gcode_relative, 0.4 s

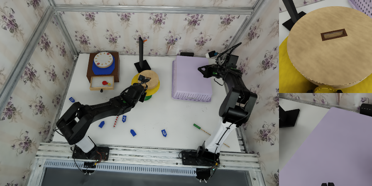R 515 -326 155, 61 58 -54, 51 -81 -30, 0. L 365 40 137, 81 -27 -52, -36 -93 -7, 23. Camera -140 16 950, 50 3 -86, 5 -100 -1

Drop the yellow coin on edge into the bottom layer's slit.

T2 G91 G1 X4.1 Y-4.3 Z18.9 A-2.5 B-2.5 C0.4 S17.2
